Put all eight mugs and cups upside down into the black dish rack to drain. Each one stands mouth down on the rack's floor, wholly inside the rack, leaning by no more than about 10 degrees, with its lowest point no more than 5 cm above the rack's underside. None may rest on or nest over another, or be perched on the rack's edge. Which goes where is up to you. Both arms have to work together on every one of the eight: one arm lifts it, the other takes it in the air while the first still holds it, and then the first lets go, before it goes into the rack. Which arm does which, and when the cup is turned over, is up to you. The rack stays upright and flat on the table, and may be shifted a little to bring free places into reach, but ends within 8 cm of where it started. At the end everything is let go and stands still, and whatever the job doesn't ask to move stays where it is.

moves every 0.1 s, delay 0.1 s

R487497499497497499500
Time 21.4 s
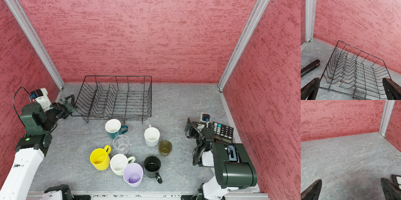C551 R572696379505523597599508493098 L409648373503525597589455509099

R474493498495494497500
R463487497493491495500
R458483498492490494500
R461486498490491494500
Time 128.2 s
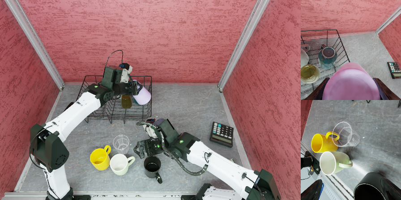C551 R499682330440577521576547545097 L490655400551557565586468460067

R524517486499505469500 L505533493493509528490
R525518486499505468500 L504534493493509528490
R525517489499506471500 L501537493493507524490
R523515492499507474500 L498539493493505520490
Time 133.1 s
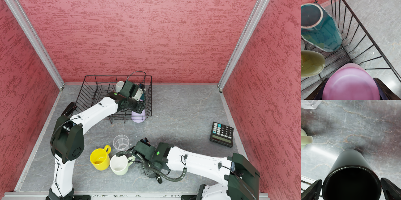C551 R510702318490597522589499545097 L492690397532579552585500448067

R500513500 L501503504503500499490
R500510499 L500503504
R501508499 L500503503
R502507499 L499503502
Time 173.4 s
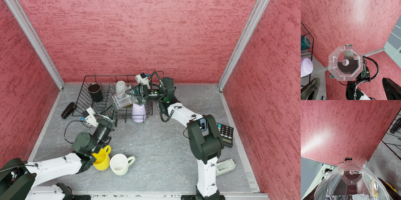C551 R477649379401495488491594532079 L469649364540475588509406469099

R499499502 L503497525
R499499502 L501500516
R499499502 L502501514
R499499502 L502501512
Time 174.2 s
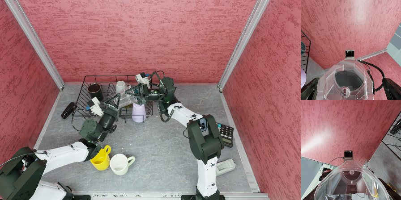C551 R477648379401494489491594533079 L473646374541475588510406469099

L502501509
L502502508
L500502506
L498503503
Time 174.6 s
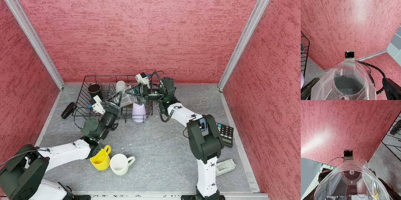C551 R477648379401494489491594533079 L474646376541476588510405469099

L497502502498498498460
L497502502498499498460
L496502503498498498460
L496498502500499498460
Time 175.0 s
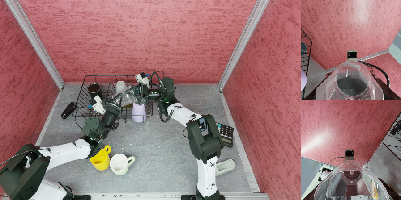C551 R477648379401494489490594533079 L474647377540477589511405471069

L496497502500499498460
L496497502500499498460
L497497501
L497497501
L496497501
L496498502
L496497502
L497498501
L497498501
L497497501
L497497501
L497497501
L497497501
L497497501
L497497501
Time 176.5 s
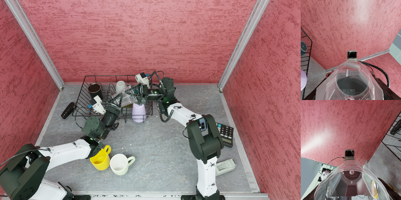C551 R477648379401494489491594533079 L474647377540478589511405471069

L497497501
L498497500
L498497500
L498497500
L498497500
L498497500
L498496500
L498497500
L498497500
L498497500
L498497500
L498497500
R500499500500500500521 L498497500
R500499500500500500521 L498497500
R500499500500500500518 L499497500
L499497500
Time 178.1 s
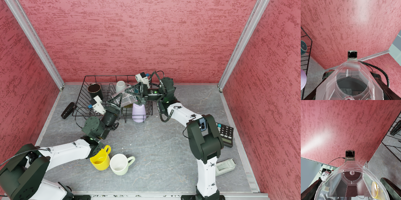C551 R477648379401494490491594534097 L474647377540478589510405472069

L499497500
L499497500
R509500503 L495497498
R517499508 L492498496
R527499513 L486499492
R535499516500498499500 L482499487
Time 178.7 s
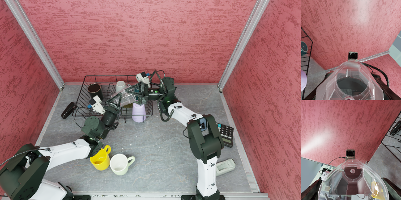C551 R479647380401494490491594533098 L473647378539478589510405472069

R529508508503497498500 L476500483500501502490
R519517496505495496500 L474501483499502504490
R503526480509493495500 L477506490496502508490
R491535468511493494500 L482514497493503512490
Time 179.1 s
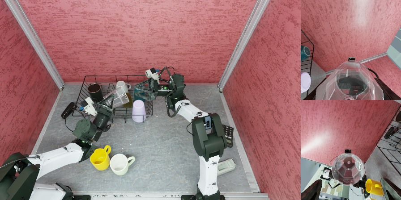C551 R488648385400495491492592538098 L464645374538476590511405471069

R488534464510493494500 L490520502490504514490
R485526460513493495500 L495525508488505517490
R485521460516494495500 L499522512488505518490
R486523460516495495500 L500516514489506518490
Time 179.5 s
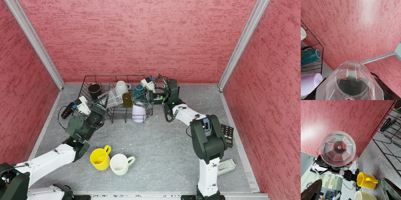C551 R484659377401502485496589545098 L458648376540488591520405478069

R486527461516496495500 L500513515490506518490
R486530461515496495500 L500516516489505519490
R487530463515497495500 L500521516488505520490
R487529463515497495500 L500525517487505520490
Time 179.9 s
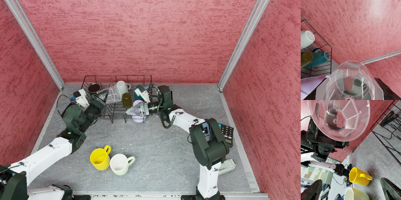C551 R478668366402510482498582557098 L456648382543500590533407485069

R487527463516497495500 L498526517487505520490
R487525464516497495500 L498525516487505520490
R487525464516496495500 L497523516488504520490
R487526464516496495500 L497523515488504520490
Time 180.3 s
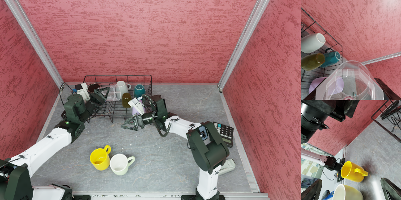C551 R473677356404519480501573568098 L454652389544517588547412493069

R488526466515497495500 L496523515488504519490
R489524464516496493500 L494525517486504522490
R490522463518496491500 L492525519485504524490
R495513466519494488500 L491526519484504527490
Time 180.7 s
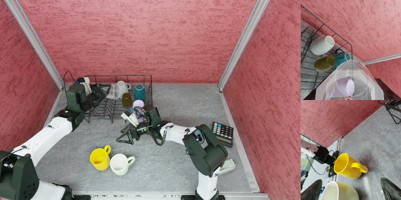C551 R468687345407529479502562578098 L453654396541532585561421500069

R501508468519494485500 L489528517484503528490
R506504473517494481500 L487531515483503529490
R507498476517493479500 L485533515483502529490
R508496476517493478500 L483533514483501530490
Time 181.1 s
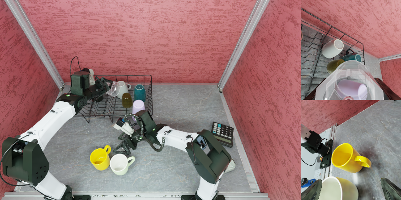C551 R466689336414546480504546589098 L451656405535550579578437505069

R512499473516493477500 L482532514483500530490
R515503472514493476500 L481531513482500531490
R516503473514493475500 L481530512482500531490
R515501475514494475500 L482531510482501531490
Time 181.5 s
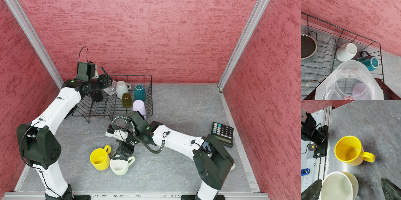C551 R465687330427566484504528596098 L448660414520565573590459511069

R515500475514494476500 L482532507481501531490
R515501482510496482500 L485529499484501524490
R516503485508497484500 L488531494485501521490
R516504488507498485500 L490532490485501518490
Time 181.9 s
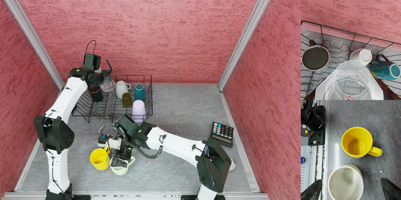C551 R466686323443581490501513599098 L443664421504574567597481515069

R512501487507498486500 L493527495488501516490
R508500488505498490500 L496525495490501514490
R508503491503499491500 L497525492490501511490
R508507494501499492500 L498523491492501509490
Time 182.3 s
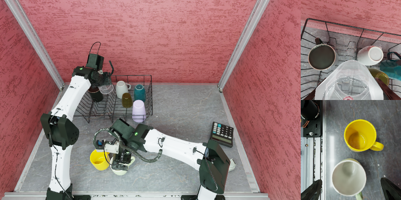C551 R468685321452587496499504600098 L441669422496579561598492516069

R507507493500499493500 L499521493493501508490
R504507492500499494500 L499521494494501507490
R504508491500499494500 L499524494493501507490
R503507492500499495500 L500525494493501507490
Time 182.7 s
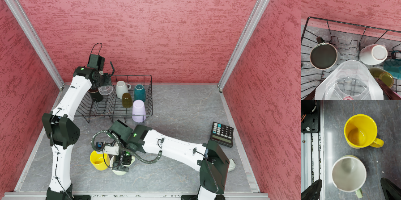C551 R469686320456590499499501600098 L440670422494580560599495516069

R503506494499499496500 L501523495494501506490
R502505495498500497500 L501522494494501506490
R502505495497500497500 L501521495494501506490
R502505495497500498500 L502518495495501505490
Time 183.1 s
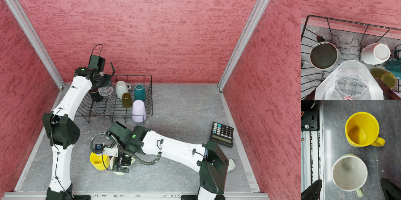C551 R470686319458591500498499600098 L440672421493580559599496516069

R501505495497500498500 L502517495495501505490
R501505495497500498500 L502517495495501505490
R502505495497499498500 L502518495495501505490
R501505495497499498500 L502518495495501505490
R501505495497500498500 L502518494495501505490
R501505495497500498500 L502518494494501505490
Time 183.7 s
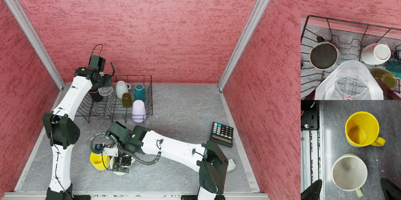C551 R470686319459591500498499600098 L440672422493580560599497516069

R502505495497500498500 L502517494494501505490
R502505495497500499500 L501516494495501505490
R501505495497500499500 L501515494495501505490
R501505495497500498500 L501514494495501505490
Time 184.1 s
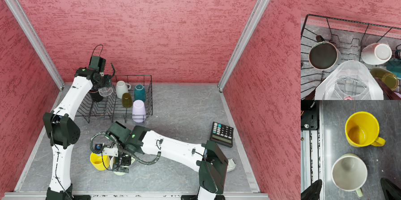C551 R470686320459591500498499600098 L440673422493580559599497516069

R502505494497500498500 L502514494495501505490
R502505495497500498500 L501514494495501505490
R501505495497500499500 L501514494495501505490
R501505495497500499500 L501514494495501505490
R501505494497500499500 L501514494495501505490
R501505494497500499500 L501514494495501505490
R502505494497500498500 L501513494495501504490
R501505495497500499500 L501511494496501503490
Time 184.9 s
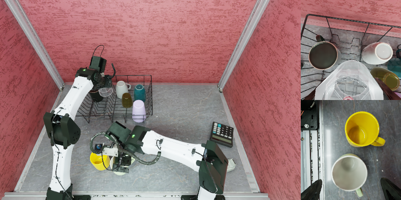C551 R470686320459591500498499600098 L440674421492581558599499515069

R502505495497500499500 L499508496497500502490
R501505494497500499500 L498505497
R501505494497500499500 L498504497
R501505494497500498500 L499504497
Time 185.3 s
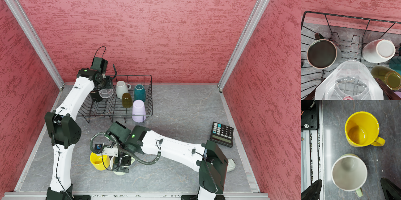C551 R470686320459591500498499600098 L441675421491582557599501515069

R502505494497500498500 L499504497
R501505495497500499500 L499509496499500501490
R500505495497500499500 L499513496500501501490
R500505495497500499500 L499514495
R499505495497500499500 L500499497505501500490
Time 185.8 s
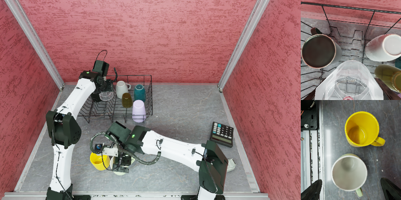C551 R470686320459591500498499600098 L440684419489585552599504515069

R499505495497500499500 L502481502510501498490
R499505495497500499500 L501478501510501498490
R498504495497500499500 L501478501509500498490
R498504495497500499500 L501480501508500498490
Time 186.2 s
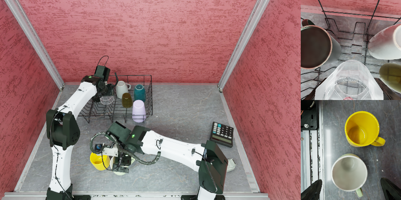C551 R470686320459591500498499600098 L440689419489584553599504514069

R498503496 L501480501507500498490
R499502496 L501478500507500499490
R499502495 L501475500507500499490
R500502495 L500474499506500499490
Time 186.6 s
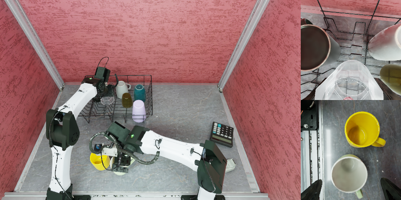C551 R469687320459591500498499600098 L440690419489584554599504514069

R500503495 L500474499506500498490
R500503495 L499474499506500498490
R500503495 L500474499506500498490
R500503495 L499474498506500498490
R500503495 L499474498506500498490
R500502495 L499475498505500498490
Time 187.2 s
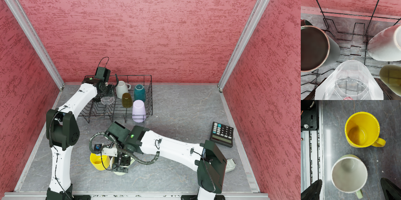C551 R469687320459591500498499600098 L440690420489583554599504514069

R501502496 L499475498505500498490
R501501497 L500475498505500499490
R501500497 L499475498505500499490
R501501497 L499475499505500498490
R501501498 L499475499505500498490
R501501498 L499475498505500498490
R500500497 L500475498505500498490
R501501498 L500475498505500498490
R501501498 L499475499505500498490
R500500498 L499475499505500498490
R500500498 L500475498505500498490
R500501498 L500475498505500498490
R500500498 L499475499505500498490
R500500498 L499475499505500498490
R500500498 L499475498505500498490
R500500498 L499475498505500498490
R500505498 L500478499505500498490
R500509498 L500481499505500498490
R500518498 L500489499505500498490
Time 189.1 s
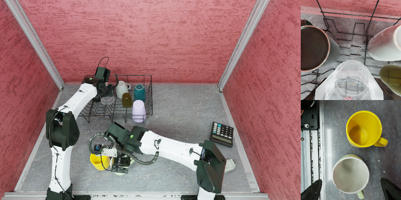C551 R469687319460592499498500600098 L440690420490583555599504513069

R501526498 L500496500505500498490
R501532498 L500503499505500499490
R499530499 L501502501506500498490
R497522500 L500499500506500498490
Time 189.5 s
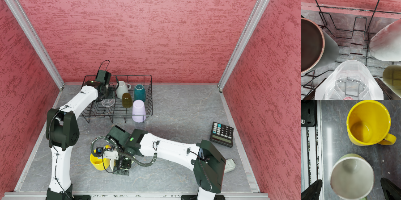C551 R470694318461592498498501600098 L440696419490583555599504513069

R497517501 L499497499505499499490
R497514501 L498494499504499499490
R498513500 L498496499504499499490
R499513499 L498499498503499499490
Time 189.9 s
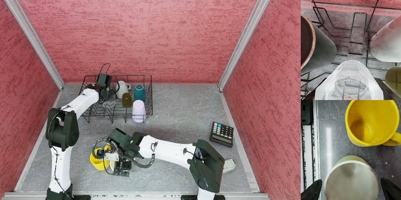C551 R469698319460592498498501600098 L441699420490582556599503513069

R500513499 L498501499
R501513499 L498504499
R501513499 L498507499
R501513499 L498510499
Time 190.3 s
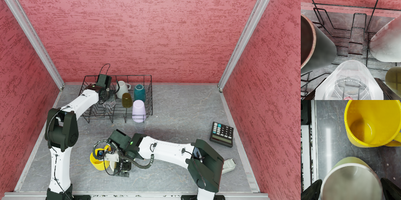C551 R469700319460592499498500600098 L441699420490581558599503513069

R501511499 L498510499
R502509499 L498510499
R502507498 L498509499
R502507498 L499509498
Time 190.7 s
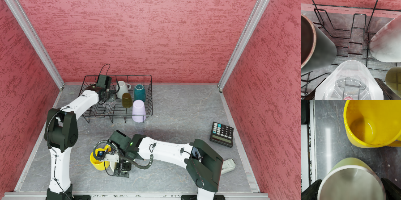C551 R469702319460591499498500600098 L441699420490580559599503512069

R502507498 L499509498
R502507498 L499510498
R503507498 L498510499
R503507498 L498509499
R503507498 L499509498
R503507498 L499510498
R503507498 L499510498
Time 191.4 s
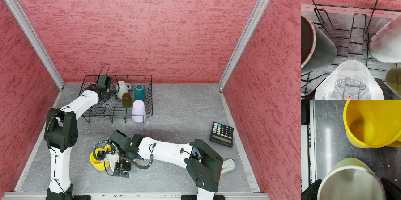C551 R469702319459591499498500600098 L441699420490580559599503512069

R502505499 L499509498
L499509498
L498510498
L498509498
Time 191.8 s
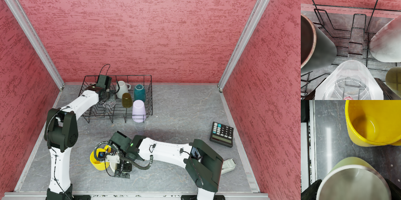C551 R470703318460592498497501600098 L441699420490580559599503512069

L498509498
L499509498
R501501501500500500460 L499510498499499498517
R501501500500500500460 L499510498499499498517
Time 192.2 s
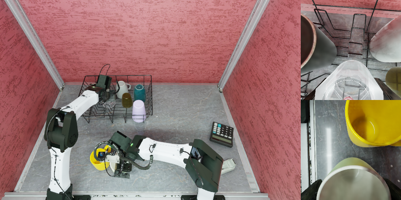C551 R469703318459591498497501600089 L441699420490580559599503512069

R501501500500500499460 L499509498499499498515
R501501500500500499460 L499508498
R501501500500500499460 L499508497
L499508497
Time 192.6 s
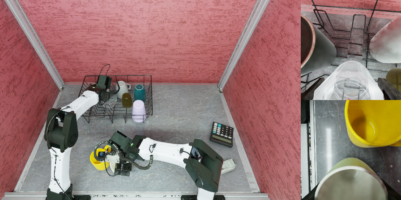C551 R469703318459591498497501600081 L441700420490579560599503513084

R501489500 L499497497
R501478500 L499486496
R501459500498501501490 L499470496499499496500
R498440502497502504490 L500455496500500494500
R496430507494505510490 L500454487502502490500
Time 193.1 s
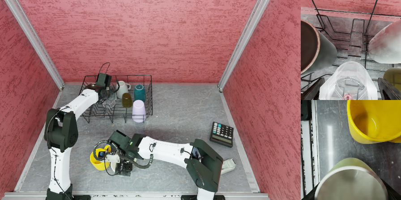C551 R471700318463593496498503600081 L441696421490579560599503512084

R499427508490507514490 L499454478503503486500
R507440515487509516490 L496461463505505482500
R511448520486510518490 L495466457507506480500
R506456513490507517490 L498475467507506483500
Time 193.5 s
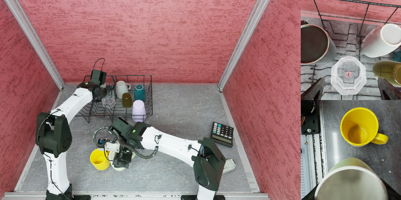C551 R471688323456589490506514599081 L441686414500579562599493509084

R504462514490507518490 L503476471510507482505
R504465516490507519490 L506478471511508481505
R502468514491505519490 L504483469509507483500
R503468520491507520490 L503475469511508482500
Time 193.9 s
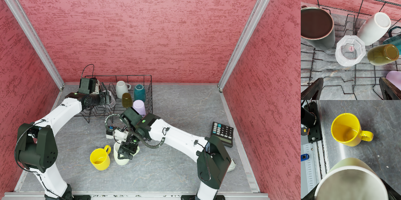C551 R475685329447583485516528595081 L440684401513575565598480503089

R502466523491507521490 L504471468513508481500
R500466517493505520490 L504476470511508483500
R500466519493506521490 L505476467511508482505
R501468521492507521490 L506476465512510481505
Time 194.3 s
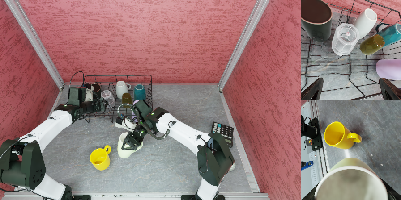C551 R479684338437576483524540588081 L439681391527567569594467496090

R500469517493505520490 L505481467510509483500
R500468520492506521490 L505478465511509483500
R500469523491506521490 L506476464512510482500
R499472519492505519490 L505480465510509484500
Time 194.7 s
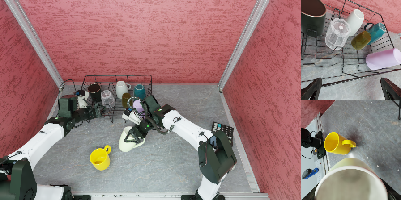C551 R481682345427566484529552581081 L439678380539557572588455488093

R500473522491505520490 L505479463510510483505
R501474523490505520490 L506479461511511482505
R500475519491504519490 L506483463509511484500
R498466521490504521490 L510481463509511482500
